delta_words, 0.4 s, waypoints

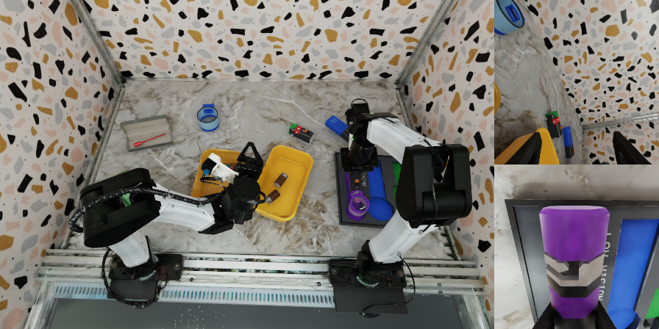R 323 784 427, 18 98 3, 98 -17 -10, 35. L -14 663 420, 8 8 99, 30 -95 6, 65. Camera 842, -2 87 50, 100 2 0

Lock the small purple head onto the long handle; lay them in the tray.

R near 7 tipnear 1 ccw 1 tipright 1 close 14 L left 1 down 1 away 1 ccw 1 open 1
